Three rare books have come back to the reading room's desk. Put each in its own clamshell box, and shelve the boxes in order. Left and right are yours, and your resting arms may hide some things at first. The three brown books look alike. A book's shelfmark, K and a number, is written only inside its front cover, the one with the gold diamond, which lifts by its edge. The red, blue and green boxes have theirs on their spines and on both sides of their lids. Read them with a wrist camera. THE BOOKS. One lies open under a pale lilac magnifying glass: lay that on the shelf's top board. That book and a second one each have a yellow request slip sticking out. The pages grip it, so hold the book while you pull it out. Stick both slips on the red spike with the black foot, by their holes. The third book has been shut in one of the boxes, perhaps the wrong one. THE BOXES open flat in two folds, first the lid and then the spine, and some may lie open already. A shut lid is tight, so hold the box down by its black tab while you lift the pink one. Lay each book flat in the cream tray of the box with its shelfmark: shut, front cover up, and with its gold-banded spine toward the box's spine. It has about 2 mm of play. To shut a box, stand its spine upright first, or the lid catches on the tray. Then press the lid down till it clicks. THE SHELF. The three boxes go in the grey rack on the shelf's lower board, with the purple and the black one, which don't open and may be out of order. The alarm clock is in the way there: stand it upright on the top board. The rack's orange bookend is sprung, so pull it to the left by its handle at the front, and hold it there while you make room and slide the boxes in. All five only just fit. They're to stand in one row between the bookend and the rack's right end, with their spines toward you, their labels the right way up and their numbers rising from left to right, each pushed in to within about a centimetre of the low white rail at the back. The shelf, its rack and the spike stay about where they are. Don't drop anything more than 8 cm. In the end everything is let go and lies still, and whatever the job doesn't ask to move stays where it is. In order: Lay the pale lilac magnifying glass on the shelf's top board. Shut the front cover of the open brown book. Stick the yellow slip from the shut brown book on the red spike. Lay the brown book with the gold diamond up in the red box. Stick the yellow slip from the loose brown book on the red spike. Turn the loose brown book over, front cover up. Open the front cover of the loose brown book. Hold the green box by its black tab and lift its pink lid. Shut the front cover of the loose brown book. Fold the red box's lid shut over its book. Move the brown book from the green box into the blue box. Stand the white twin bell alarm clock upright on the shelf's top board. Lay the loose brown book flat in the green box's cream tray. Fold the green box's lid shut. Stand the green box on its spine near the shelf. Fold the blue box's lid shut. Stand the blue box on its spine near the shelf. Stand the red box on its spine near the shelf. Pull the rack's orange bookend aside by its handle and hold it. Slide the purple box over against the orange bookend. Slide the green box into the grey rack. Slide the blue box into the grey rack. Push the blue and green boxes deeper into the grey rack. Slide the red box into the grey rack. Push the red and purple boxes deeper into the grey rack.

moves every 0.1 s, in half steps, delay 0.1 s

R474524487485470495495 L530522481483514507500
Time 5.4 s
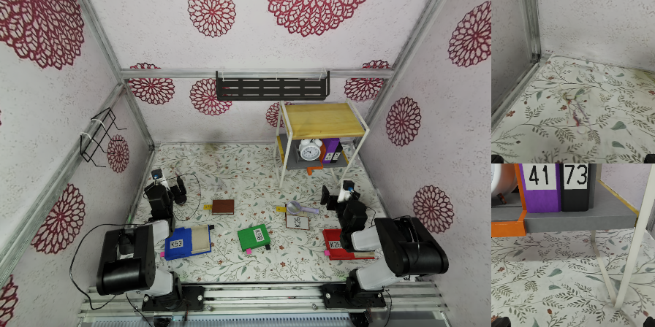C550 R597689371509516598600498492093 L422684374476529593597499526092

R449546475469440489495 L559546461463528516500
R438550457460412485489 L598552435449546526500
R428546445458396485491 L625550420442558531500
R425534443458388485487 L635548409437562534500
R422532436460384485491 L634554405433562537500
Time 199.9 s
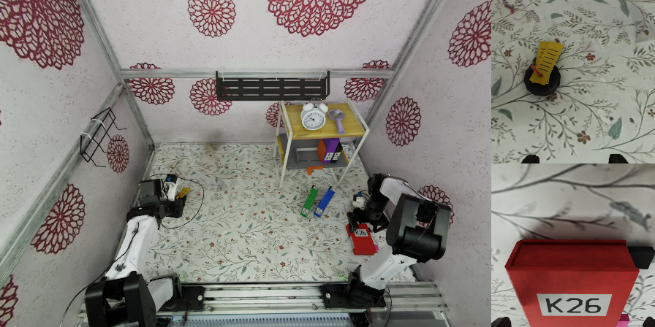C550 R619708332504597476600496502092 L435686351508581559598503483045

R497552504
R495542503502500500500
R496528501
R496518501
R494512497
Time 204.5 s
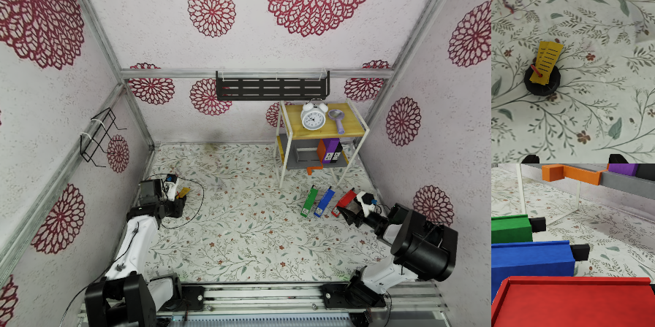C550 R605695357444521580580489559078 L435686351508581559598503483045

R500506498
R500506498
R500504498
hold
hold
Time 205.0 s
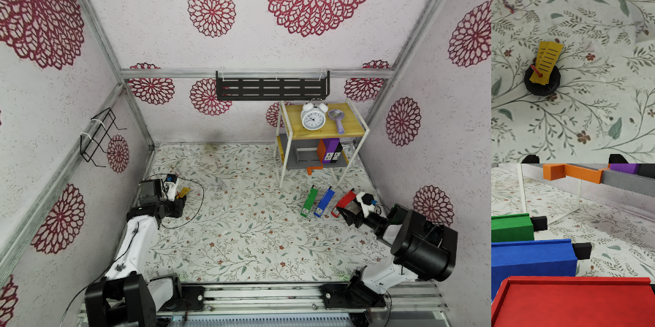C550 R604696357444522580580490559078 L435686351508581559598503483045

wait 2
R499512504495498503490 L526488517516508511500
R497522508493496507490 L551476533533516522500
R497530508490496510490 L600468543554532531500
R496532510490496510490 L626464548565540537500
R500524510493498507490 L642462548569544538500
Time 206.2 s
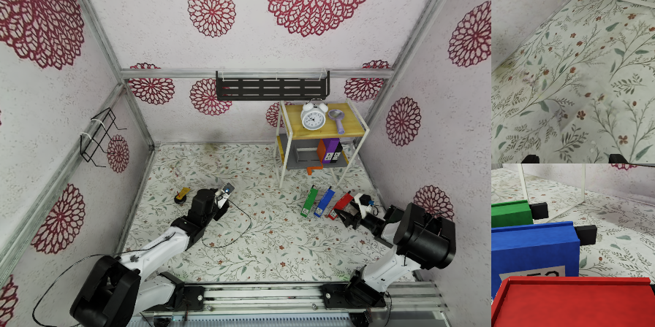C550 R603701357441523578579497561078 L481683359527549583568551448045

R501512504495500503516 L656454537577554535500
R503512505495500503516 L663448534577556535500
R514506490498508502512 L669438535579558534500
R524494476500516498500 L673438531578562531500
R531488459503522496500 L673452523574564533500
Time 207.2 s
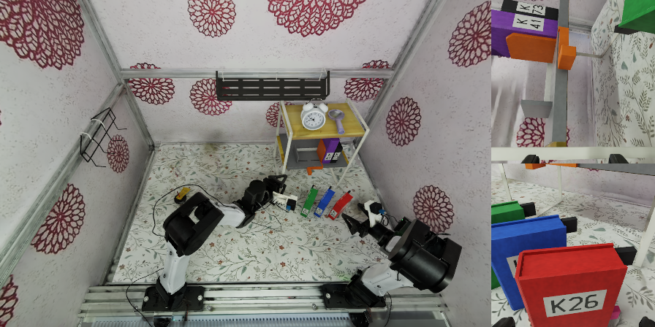C550 R610695347458522588590496544078 L547677374577510564497599488045

R490388478506540513478 L587516515520524516500
R483376517513548516487 L568522518509512508500
R475394565514548523490 L541526509501506506500
R488400595519552521500 L522528500499504506500
R497410611517554521500 L509526495
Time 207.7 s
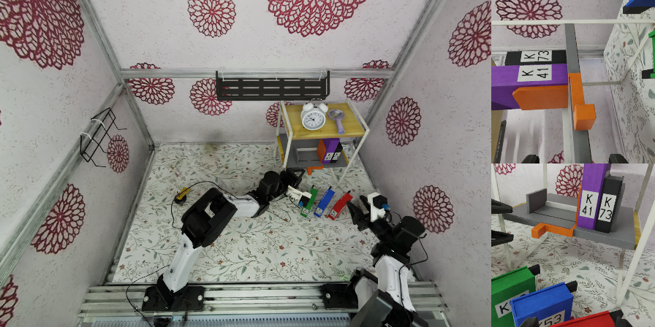C550 R600672350471512595595493530053 L559676378581508558491600498045

R506394619522558516500 L507522497
R507378617527556511500 L509522497
R501378612529554509500 L509520497
R504396596525544506500 L507518497
R506410582526536504500 L505514495
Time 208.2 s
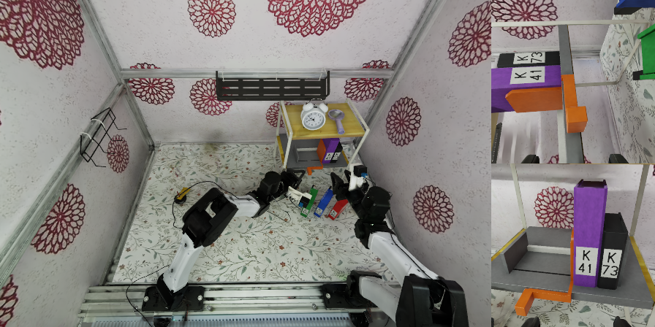C550 R590661371486509599599498515053 L559678378581509557490599498045

R515438567520526503500 L503504496
R513456557514516502500
R512464535512510502500
R511462516514508502500
R510462504516508503500
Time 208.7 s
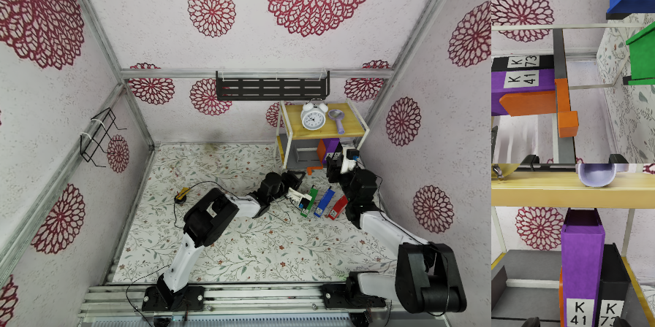C550 R590657383495507600600498506053 L560679377582510556490599498045

R510462502514506502500
R508466501514506502500
R508468501512506502500
R508470501512506502500
R506476501508504501500
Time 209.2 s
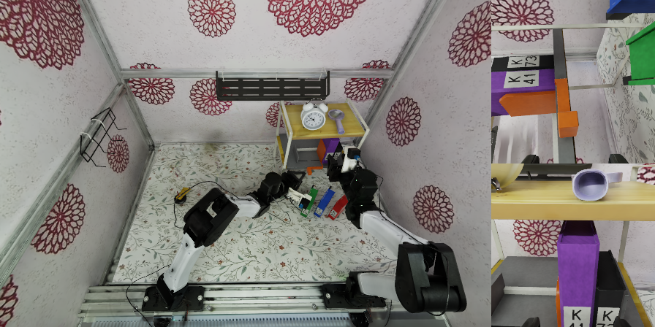C550 R590655384496503600600498504053 L560679377582510556490599498045

R502484500
R500492500
hold
hold
hold
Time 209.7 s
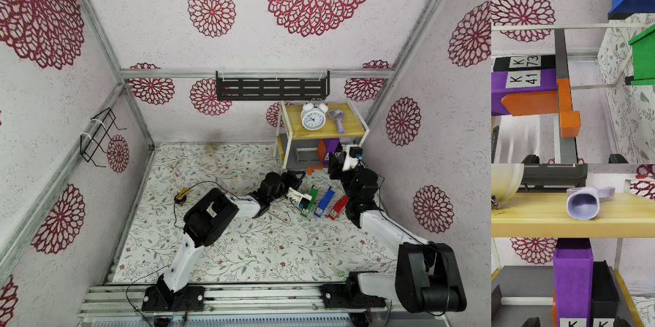C550 R591652384498500600600499502053 L560679377582509556490599498045

R497498516 L516508513498502502500
R496496536502500500500 L532514526
R495498552 L547512536
R496508560 L546512538495502503500
R497510556 L540508529
R495508554 L533504522495502503500
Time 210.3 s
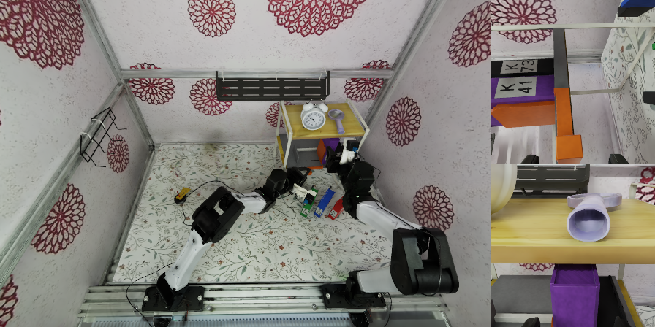C550 R590651393498499600600499502053 L567679384583507556491600499045

R496508534 L519506509
R499510518 L512508502496502501500
R501510504 L506510499
R502508502 L504508499
R502510502 L504504499498500502464
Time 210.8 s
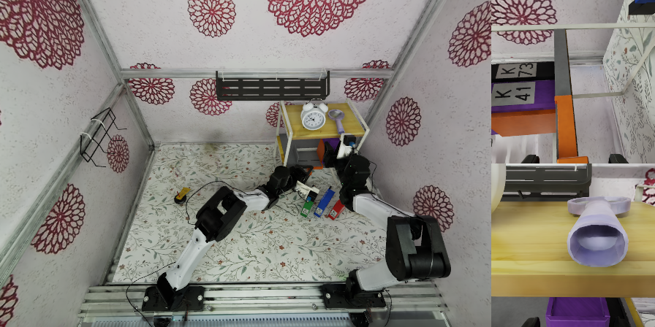C550 R589651397498498600600499502053 L569680385583508555491600499045

R502510502 L504500499498500502464
R502510502 L504500499498500502481
R502510502 L502506498495500503492
R502508502 L502506498495500503492
R502506500 L502506498495500503492
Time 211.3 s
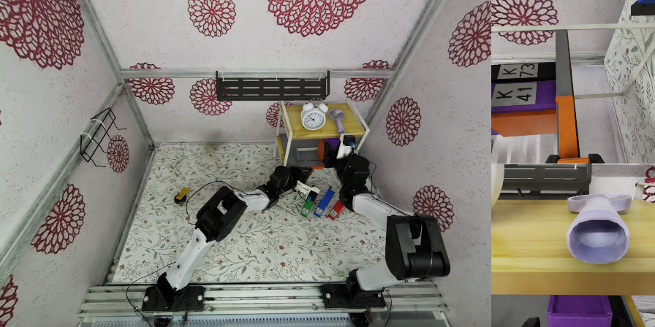C550 R589652398498499600600499502053 L570679386583507555492600500018

R500502500 L502504498498500502490
L503502496
L485500495500502500490
L467500492
L447500491
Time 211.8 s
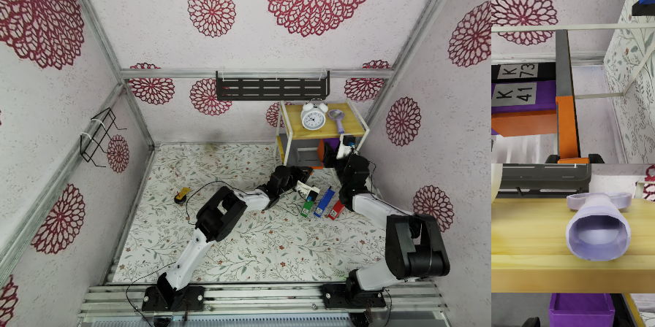C550 R589652398498499600600499502053 L569679386583507555492600500018

L433500487
L427500488
L427500488
L427500488
L425502489
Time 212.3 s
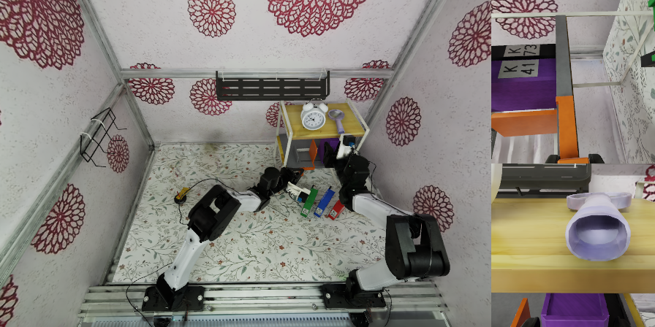C550 R589652398498499600600499502053 L558679384583506555492600500018

L433502491
L441504490497502504490
L446504493495502503490
L448506493495500505490
L458506495495500505490
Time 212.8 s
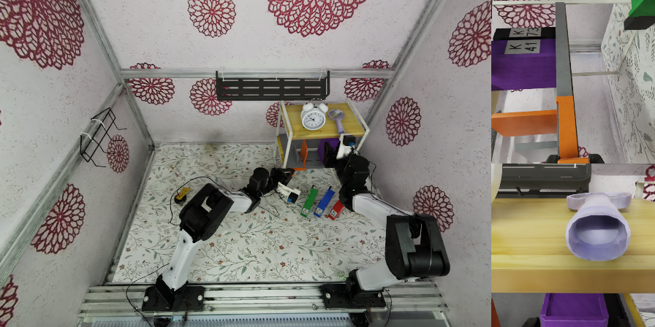C550 R589652398498499600600499502053 L550679384583506555492600500018

L468506495495500503490
L474506496495500503490
L476506496495500503490
L476506496495500503490
L476506496495500503490
L481506495
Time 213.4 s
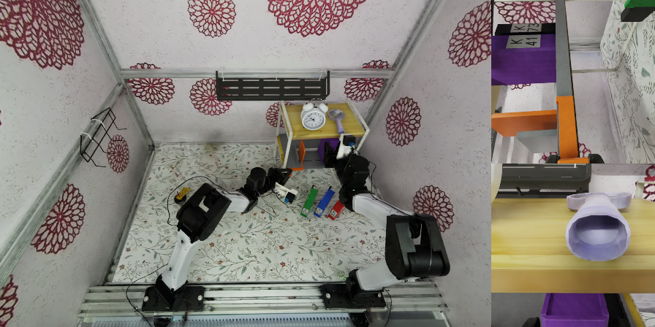C550 R589652398498499600600499502053 L547679384583507555492600500018

L489508496
L496508497
L500508498
L500508498
L500508498
L500506498
L500506498
L500506498
L500506498
L502506498
L502506498
L502506498
L500506498
L500504500
L500504500
R500502500498498500472 L500504500
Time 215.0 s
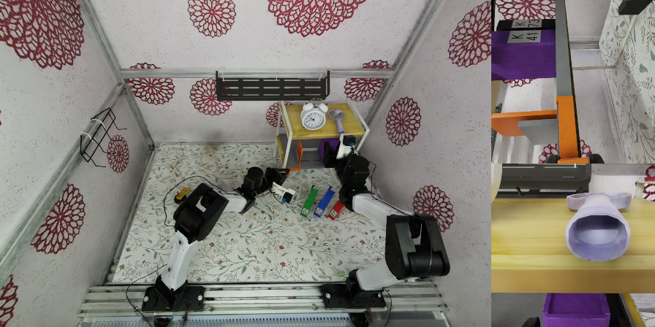C550 R589652398498499600600499502053 L546679384583507555492600499018

R502502500498498500472 L500504500
R502504500498500500485 L500504500
R502506500496500499491 L500504500
R499500492496502499491 L500504500
R499494484496502499491 L500504500
R481492479498504500490 L500504500
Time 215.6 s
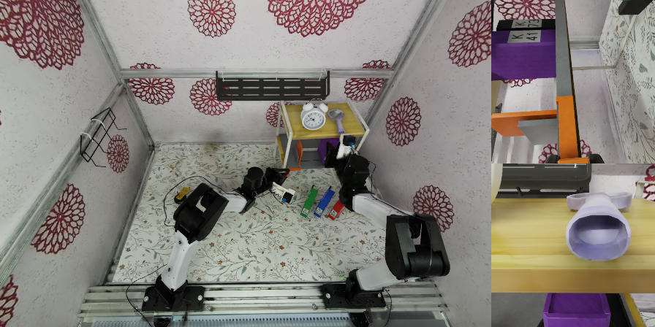C550 R589652397498499600600499502034 L545679384583507555492600499018

R464492476 L500504500
R445492477 L498504502
R441492478 L498504502
R441492480 L500504500
R441492478 L500504500
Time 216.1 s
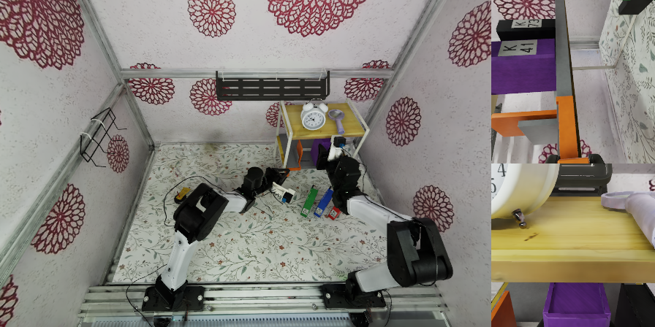C550 R579652394498501600600499502034 L545679384583507555492600499018

R448492481504504501490 L500504500
R454492482 L498504500
R466498488502500500490 L500504500
R473506493 L500504500
R487506496 L500504500
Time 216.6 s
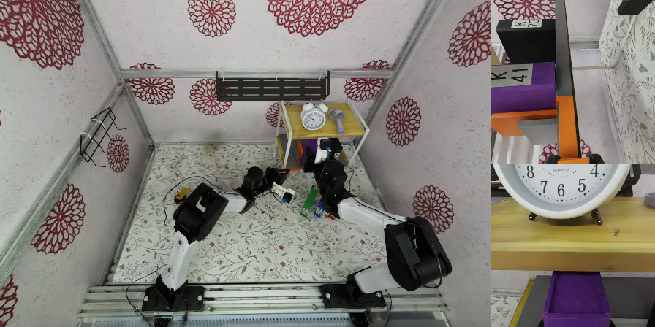C550 R568652391498500600600498502034 L545679384583507555491600499018

R492506499
R496504499 L500504500
R498506500
R498504500 L500504500
R498504500
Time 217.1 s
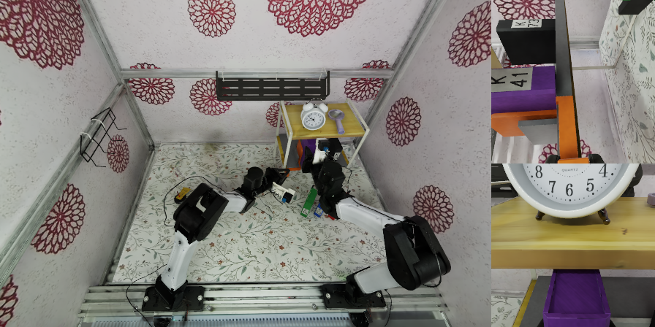C550 R567652391498500600600499502034 L545679384583507555491600499018

R498504500
R498504500 L498504502
R498504500 L498504502
L500504500
L500504498
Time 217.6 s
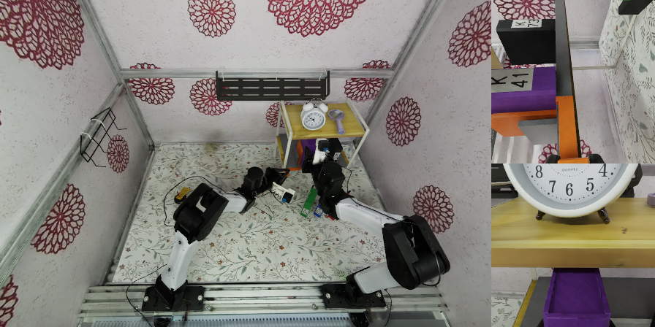C550 R567652391498499600600499502034 L545679384583507555491600499018

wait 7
R500504500498500500517
R502506500498500500517
R504506476496502499513
R510502453
R514498431498504502500
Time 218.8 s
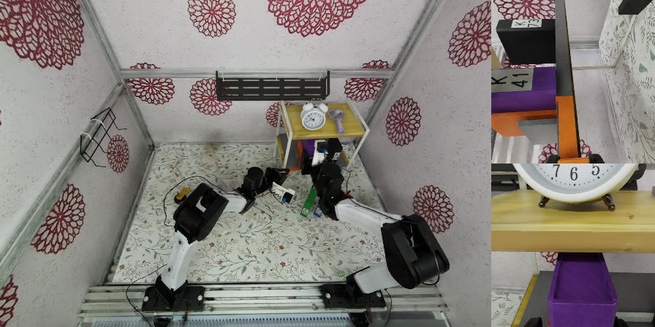C550 R566657389497503600600497503050 L545679384583507555491600499018

R522482420503508505500
R527488403503516507500
R529508387497522506500
R530536371492528509500
R535552366488534510500
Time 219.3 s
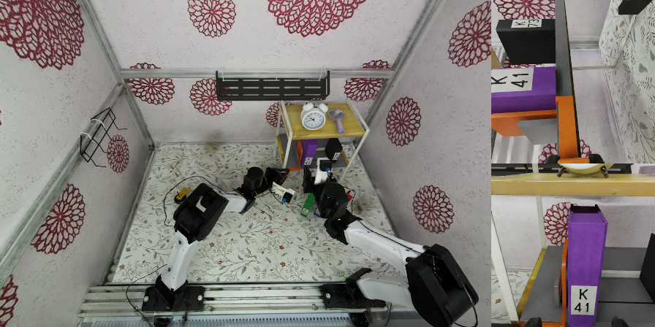C550 R565659367499505600600498501050 L545679384583507555491600499018

R534582372484540513500
R536602382482546513500
R534618394480548513500
R535622400479548515500
R521622422479546517500
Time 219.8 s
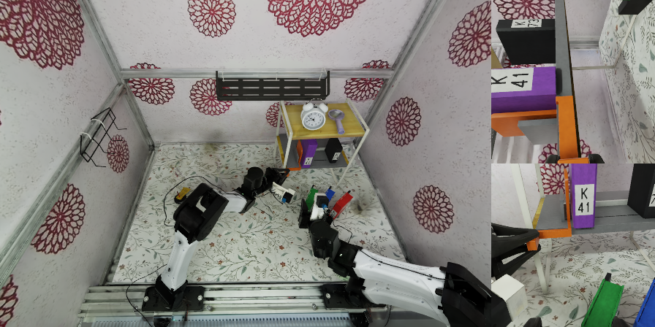C550 R562677344507518598600503492050 L545679384583507555491600499018

R508624442479542519500
R499590506487536516500
R493558556495528515500
R512522573502530512500
R511506569505528509500
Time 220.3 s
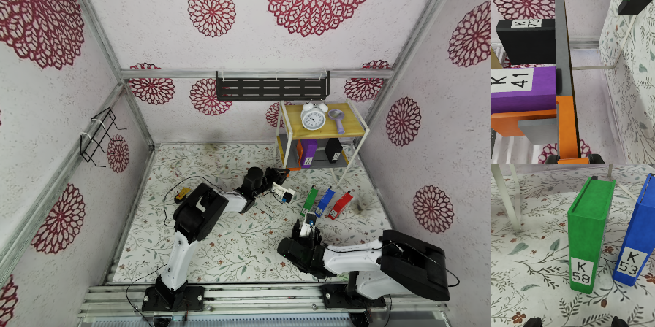C550 R562703339526535590596498473050 L545679384583508555491600499018

R500488547505518507500
R498484526505510505500
R498482514506506503500
R500484510504504501500
R500484510504504501500
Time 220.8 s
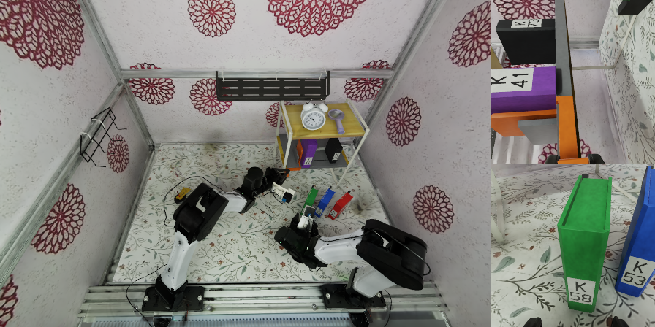C550 R562704345532535588594501465050 L545679384583508555491600499018

R500484510504504501500
R501486508
R501490506
R504492503
R504494501
R504496499
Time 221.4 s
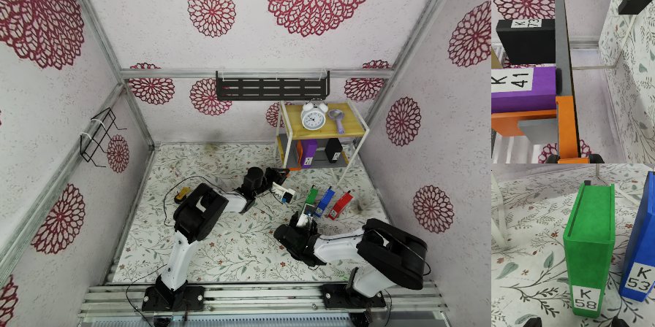C550 R562703346533535588593502464050 L545679384583508555491600499018

R504496499
R502496500
R502496500
hold
hold
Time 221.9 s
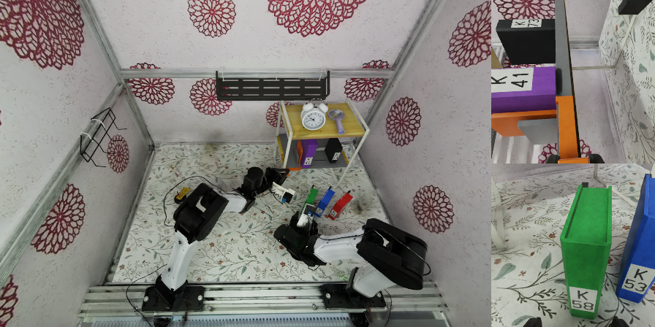C550 R562703346534534588593501464050 L545679384583508555491600499018

hold
hold
hold
R506504513500506500500
R513508529498510500500
R522512540498516498500
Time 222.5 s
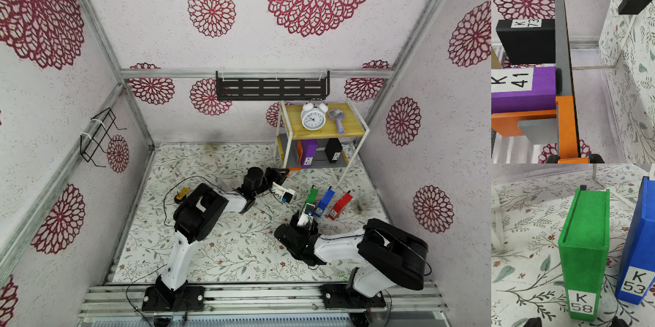C550 R564702348536534587592502461050 L545679384583508555491600499018

R523520544497518495500
R518522540497514495500
R512520535496512497500
R510518526496510497500
R506518523496508499500
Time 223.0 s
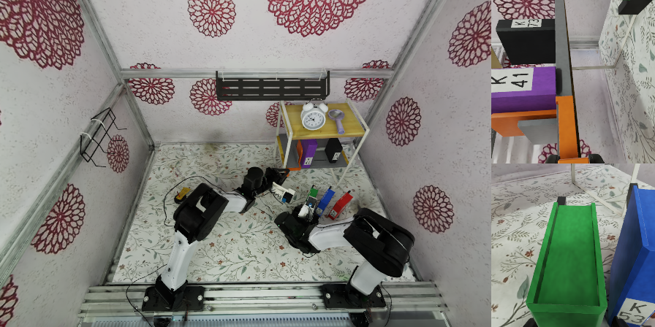C550 R568704356547533581587499450050 L545679384583508555491600499018

R504516513
R503516505
R500516500
R498516500
R498516500496500499470
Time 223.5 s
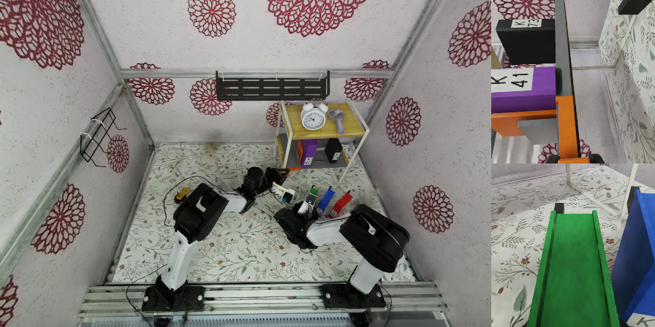C550 R569704358549533580585499448050 L545679384583508555491600499018

R498516500496500499470
R498512500496500499484
R498512498498498500492
R498510498498498500491
R499510496498498502491
